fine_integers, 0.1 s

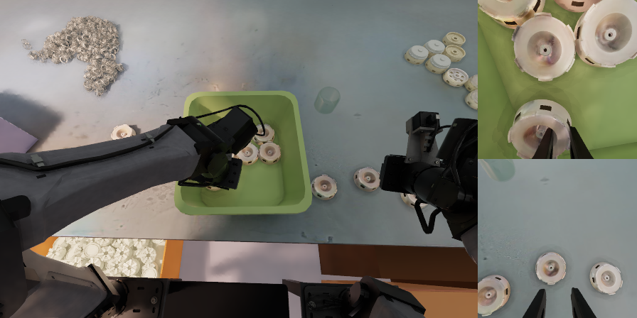R 268 -342 126, 56 -21 -80, -17 -98 13, 27. L 268 37 47, 19 -4 -98, -19 -98 1, 18. Camera 63 -16 578, 43 2 -90, 3 -100 -1
26788,-34199,12607,28189,-1865,8971,2701,26786,3708,4663,30890,-2958,2985,1826

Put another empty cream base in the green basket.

25806,-40437,9912,28799,-3088,7175,3026,27334,3190,3681,30989,-3251,2643,388
